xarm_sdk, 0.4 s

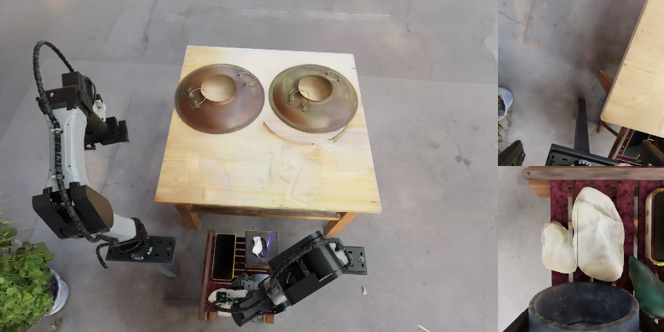R -129 -23 371, 0 41 -91, 100 0 -1, 75. L 250 379 705, 19 6 -98, 30 -95 0, 92. Camera -193 -42 1437, 47 2 -88, 5 -100 1
right.set_servo_cartesian([-129.3, -23.0, 371.4, -179.6, -24.1, 89.7])
right.set_gripper_position(680)
left.set_servo_cartesian([249.5, 378.8, 704.5, 179.9, -11.4, 17.8])
left.set_gripper_position(842)

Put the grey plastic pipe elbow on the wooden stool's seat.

right.set_servo_cartesian([-126.7, -28.0, 367.5, -180.0, -23.4, 89.6])
right.set_gripper_position(502)
left.set_servo_cartesian([249.4, 378.8, 704.5, 179.9, -11.4, 17.7])
left.set_gripper_position(846)
